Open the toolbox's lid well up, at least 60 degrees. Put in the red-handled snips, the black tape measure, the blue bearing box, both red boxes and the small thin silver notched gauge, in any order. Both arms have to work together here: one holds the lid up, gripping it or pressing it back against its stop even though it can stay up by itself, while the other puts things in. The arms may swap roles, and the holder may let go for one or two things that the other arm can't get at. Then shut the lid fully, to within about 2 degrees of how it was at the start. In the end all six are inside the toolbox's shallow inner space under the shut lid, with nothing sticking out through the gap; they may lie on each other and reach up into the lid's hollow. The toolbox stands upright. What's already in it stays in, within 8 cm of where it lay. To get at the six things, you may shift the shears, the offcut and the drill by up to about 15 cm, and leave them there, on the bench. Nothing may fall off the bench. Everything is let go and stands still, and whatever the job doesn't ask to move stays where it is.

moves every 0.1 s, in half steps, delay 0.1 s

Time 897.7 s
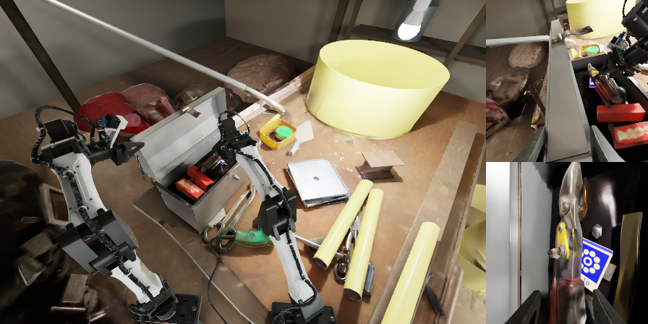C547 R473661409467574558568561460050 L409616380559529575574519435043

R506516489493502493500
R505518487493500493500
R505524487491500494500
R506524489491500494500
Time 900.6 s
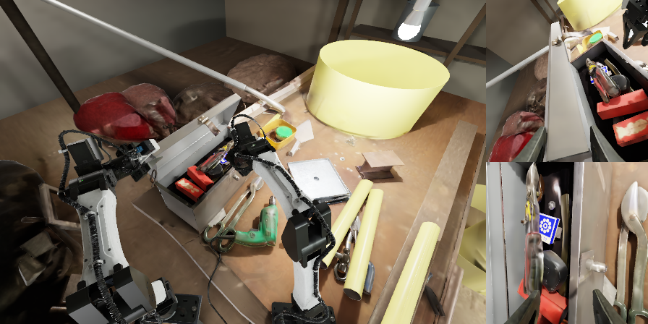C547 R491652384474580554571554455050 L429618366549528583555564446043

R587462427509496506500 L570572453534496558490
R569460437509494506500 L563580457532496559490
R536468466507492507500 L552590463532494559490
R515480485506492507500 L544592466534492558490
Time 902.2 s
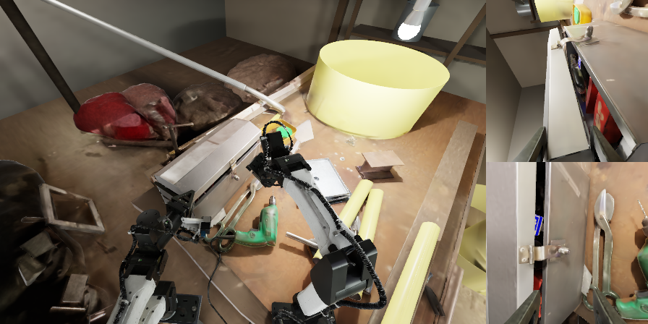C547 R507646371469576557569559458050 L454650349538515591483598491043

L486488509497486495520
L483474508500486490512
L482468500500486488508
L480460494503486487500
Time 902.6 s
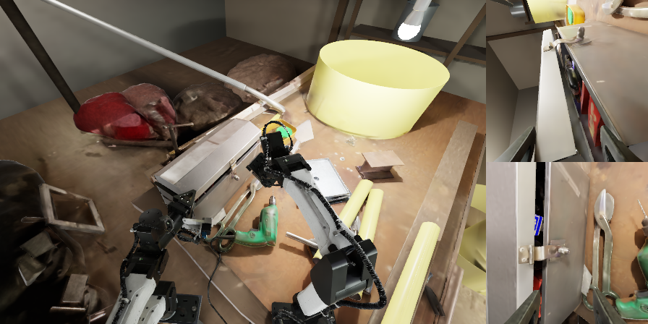C547 R507646371469577557569559458050 L455653349537519591480597488063

L472456471503486487500
L465454450503486487500
L460456435503488487500
L462454432503490487500
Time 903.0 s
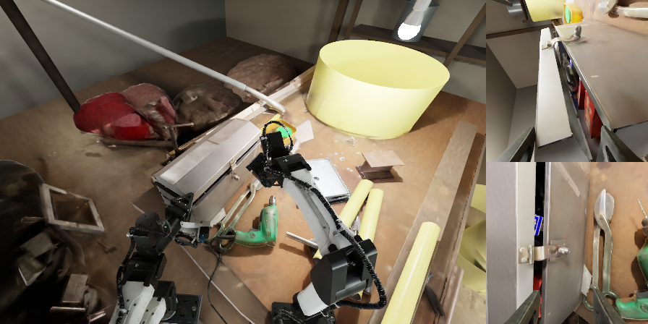C547 R507646371469577557569559458050 L452653344535520592479597487064

L478452451505494487500
L494448473507498486500
L503440485512500487500
L500430492516498489500
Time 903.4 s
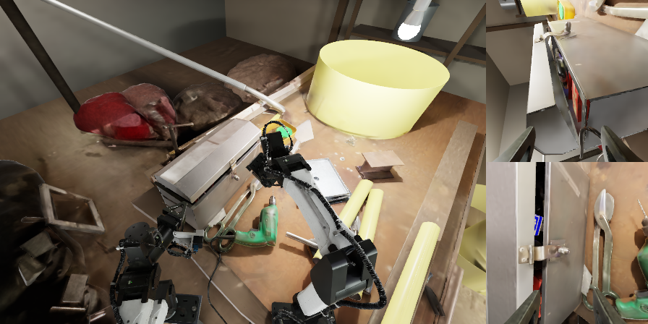C547 R507646371469577557569559458050 L449656338533525591481596481064

L497424495520496490500
L495420495522494489500
L493430497520494490500
L494450499514494489500
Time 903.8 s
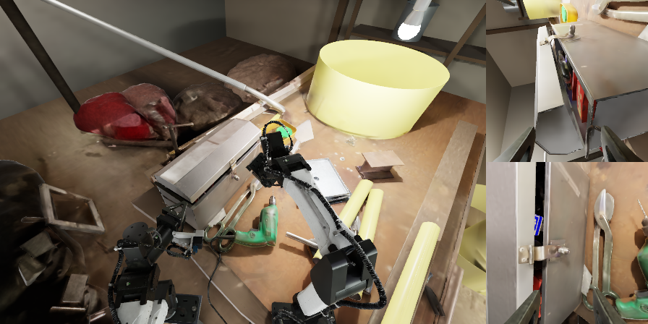C547 R507646371469577557569559458050 L449652337534522591481597484064

L495470503508496490500
L498482502507496494500
L498488502
L498492500
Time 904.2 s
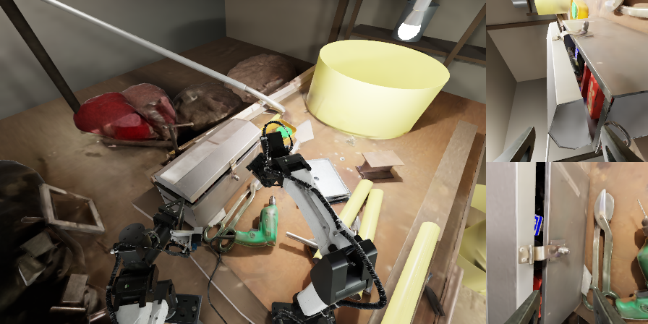C547 R507646371469577557569559458050 L449647337533516593486598488064

hold
hold
L498504500
L498504500
L498504500
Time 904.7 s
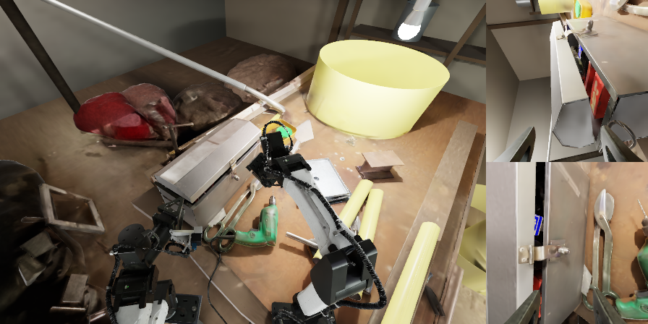C547 R507646371469577557569559458050 L448646337533515593486598489064

L500504502
L500504502
L500504500
L498504500
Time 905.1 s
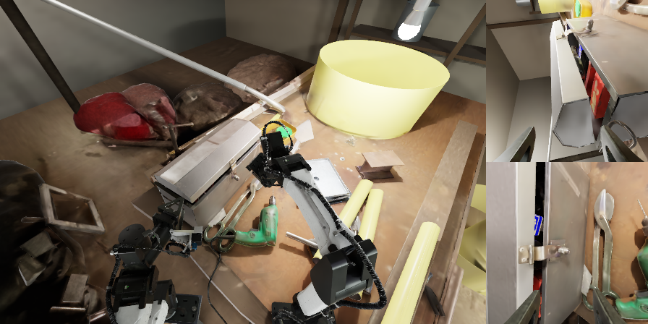C547 R507646371469577557569559458050 L449646337533515593486598489064

L498504500
L500504500
L502504500
L500504500
L500504500
L500504500
L500504500
L498504500
L500504500
L500504500
hold
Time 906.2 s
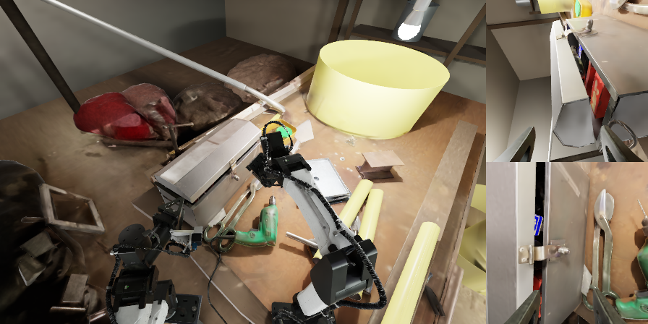C547 R507646371469577557569559458050 L449646337533515593485598490064

done
